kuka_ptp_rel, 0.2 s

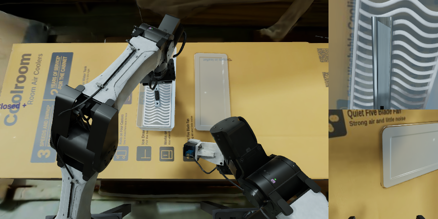R joints 31 56 38 -48 16 -58, 213 -159 111, 48 -4 -88, 87 -8 48, 56. L joints -28 133 113 -64 -5 -31, 428 20 48, 13 3 -99, 6 -100 -2, 40. Camera 102 6 701, 33 -1 -94, -3 -100 0

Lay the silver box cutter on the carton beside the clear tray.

R: GRIP(56.6)
L: PTP_REL {A1 0.09, A2 0.21, A3 -2.11, A4 2.22, A5 0.08, A6 -0.10}
L: GRIP(40.0)
